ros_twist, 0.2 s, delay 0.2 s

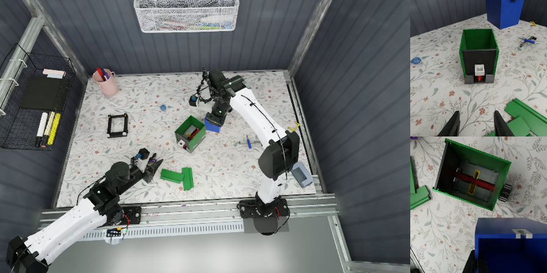R 314 -102 202, 8 27 -96, 93 -37 -2, 4. L 192 123 135, 68 -64 -35, -69 -72 -1, 36. Camera -146 -48 965, 46 -3 -89, -5 -100 0

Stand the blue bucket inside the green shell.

right_twist: {linear: {x: 0.009, y: 0.111, z: -0.001}, angular: {x: 0.06, y: -0.04, z: -0.25}}
right_gripper: {position: 0.000}
left_twist: {linear: {x: 0.000, y: 0.000, z: 0.000}, angular: {x: 0.00, y: 0.00, z: 0.00}}
left_gripper: {position: 0.037}
